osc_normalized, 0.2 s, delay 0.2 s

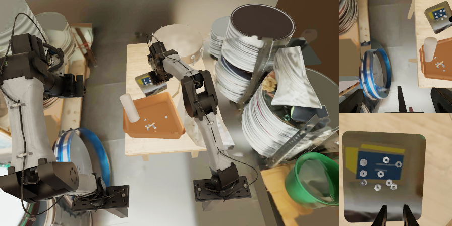R 524 -12 51, 36 19 -92, 44 -90 -2, 23. L 277 274 306, 47 -1 -88, 0 -100 2, 92. Camera -174 -29 833, 54 -3 -84, -7 -100 -1

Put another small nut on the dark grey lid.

[-0.320, -0.043, 0.076, 0.004, 0.020, -0.282, 0.49, 0.000, 0.000, 0.000, 0.000, 0.000, 0.000, -1.00]
